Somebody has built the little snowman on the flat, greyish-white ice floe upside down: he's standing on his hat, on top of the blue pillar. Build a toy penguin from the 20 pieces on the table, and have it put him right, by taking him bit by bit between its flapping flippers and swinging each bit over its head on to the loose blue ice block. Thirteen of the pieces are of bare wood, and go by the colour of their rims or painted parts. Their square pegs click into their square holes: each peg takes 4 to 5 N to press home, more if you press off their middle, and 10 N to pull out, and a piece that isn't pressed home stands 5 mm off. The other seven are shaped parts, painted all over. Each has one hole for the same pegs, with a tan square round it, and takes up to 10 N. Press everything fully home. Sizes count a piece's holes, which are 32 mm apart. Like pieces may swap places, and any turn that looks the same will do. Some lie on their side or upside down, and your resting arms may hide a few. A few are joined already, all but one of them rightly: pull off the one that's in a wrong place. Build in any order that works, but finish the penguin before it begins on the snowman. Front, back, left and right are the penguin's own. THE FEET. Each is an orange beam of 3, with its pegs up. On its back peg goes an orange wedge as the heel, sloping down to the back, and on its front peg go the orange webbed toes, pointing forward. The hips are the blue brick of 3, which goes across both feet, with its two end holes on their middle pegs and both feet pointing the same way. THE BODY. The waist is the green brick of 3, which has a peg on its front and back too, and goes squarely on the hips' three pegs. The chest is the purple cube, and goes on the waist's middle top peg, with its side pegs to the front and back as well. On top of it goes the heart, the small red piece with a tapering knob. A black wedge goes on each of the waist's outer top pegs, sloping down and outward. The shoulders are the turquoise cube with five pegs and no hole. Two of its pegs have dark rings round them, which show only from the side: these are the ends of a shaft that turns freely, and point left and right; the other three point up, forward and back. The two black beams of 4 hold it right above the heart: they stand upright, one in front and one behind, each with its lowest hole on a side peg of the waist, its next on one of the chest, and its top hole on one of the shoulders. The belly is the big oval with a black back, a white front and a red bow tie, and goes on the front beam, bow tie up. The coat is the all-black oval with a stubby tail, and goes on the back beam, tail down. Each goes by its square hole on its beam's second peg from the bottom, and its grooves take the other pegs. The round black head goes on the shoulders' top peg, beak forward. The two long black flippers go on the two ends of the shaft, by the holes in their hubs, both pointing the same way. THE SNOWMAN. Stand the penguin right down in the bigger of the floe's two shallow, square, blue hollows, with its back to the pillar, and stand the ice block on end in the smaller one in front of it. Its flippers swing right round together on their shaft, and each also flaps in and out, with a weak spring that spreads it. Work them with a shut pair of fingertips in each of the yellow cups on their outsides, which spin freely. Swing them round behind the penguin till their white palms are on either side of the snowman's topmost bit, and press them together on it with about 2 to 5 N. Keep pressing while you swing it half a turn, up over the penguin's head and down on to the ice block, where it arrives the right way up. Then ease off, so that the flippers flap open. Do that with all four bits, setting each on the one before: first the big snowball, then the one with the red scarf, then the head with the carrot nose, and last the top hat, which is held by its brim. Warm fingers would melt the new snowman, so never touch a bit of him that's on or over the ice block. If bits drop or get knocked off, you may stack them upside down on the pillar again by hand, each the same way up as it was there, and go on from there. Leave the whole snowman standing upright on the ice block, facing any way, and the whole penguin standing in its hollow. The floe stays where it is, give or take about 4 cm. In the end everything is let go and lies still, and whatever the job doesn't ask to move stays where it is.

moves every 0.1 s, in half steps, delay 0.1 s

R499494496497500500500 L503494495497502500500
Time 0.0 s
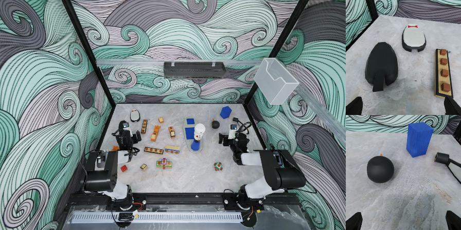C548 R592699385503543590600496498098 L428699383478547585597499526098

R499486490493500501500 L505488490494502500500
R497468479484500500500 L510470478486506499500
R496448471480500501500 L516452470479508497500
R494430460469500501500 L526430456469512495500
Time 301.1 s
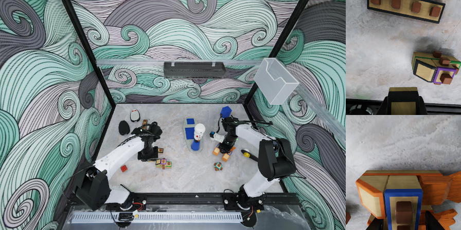C548 R582707360500600503563497578047 L469688333500600499600500507031

L525478502499560498490
L524476503499560498490
L527476503500560497490
L527478501500562497490
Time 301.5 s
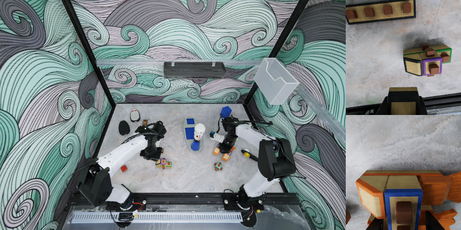C548 R582707360500600503563497578047 L473687333499600499599501483031

L527478501499562498490
L528478502499562498490
L528478502499560498490
L528478502500560497490
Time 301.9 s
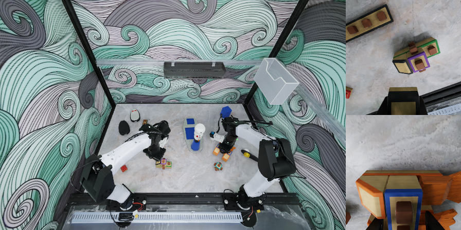C548 R582707360500600503563497578047 L477685333499600499588500453031

L525476502500560497490
L527476503499562498490
L528478502499562498490
L528482502499562498490
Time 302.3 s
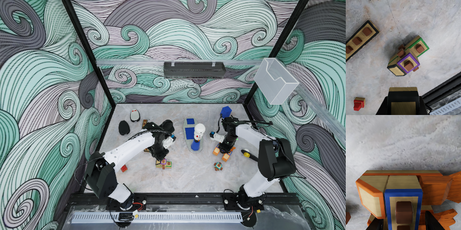C548 R582707360500600503563497578047 L481683334499600500572501430031

L526488499499562498490
L527494501499560498490
L528502502499560498490
L530508504499562496490
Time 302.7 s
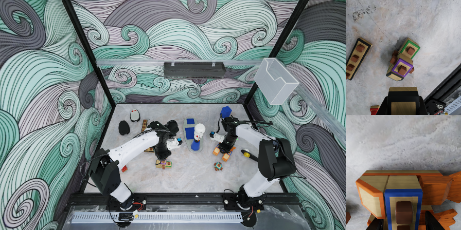C548 R582707360500600503563497578047 L485683334498600499549501413031

L532514507500562494490
L536516508502562493490
L536520508502560493490
L536524508500558494490
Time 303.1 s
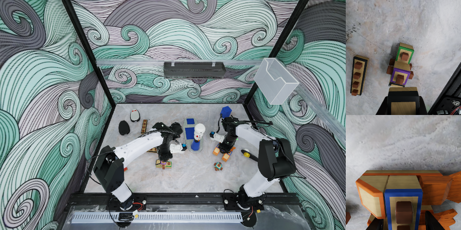C548 R582707360500600503563497578047 L488686335496600500523500403031

L526528506500544494490
L520530504499532496490
L513526502499522496490
L514520504500516494490
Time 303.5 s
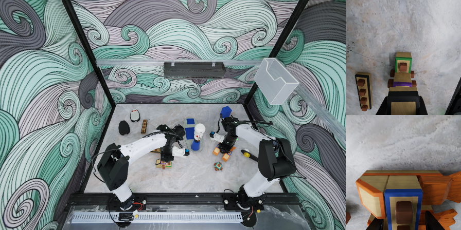C548 R582707360500600503563497578047 L490690336497600500504500400031

L513518502500512494490
L511518501499508496490
L511520501499506496490
L511518501498506494490
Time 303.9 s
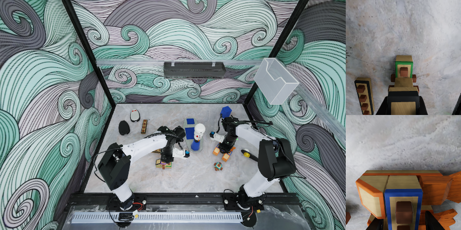C548 R582707360500600503563497578047 L491693336497600501500501400031

L510512499498506494490
L510506499498506494490
L510502499498504494490
L509502498497504497490
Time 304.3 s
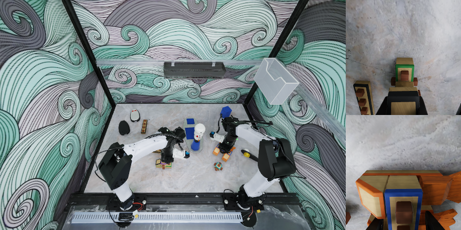C548 R582707360500600503563497578047 L491695336497600501499501400031

L507502496
L506502498497504497490
L506500498
L506500498
L506500498
L506500498
L506500498
L506500498
L506500498
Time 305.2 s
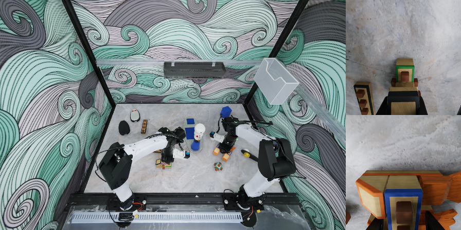C548 R582707360500600503563497578047 L491695336497600501498501400031

L506500498
L503500497
hold
hold
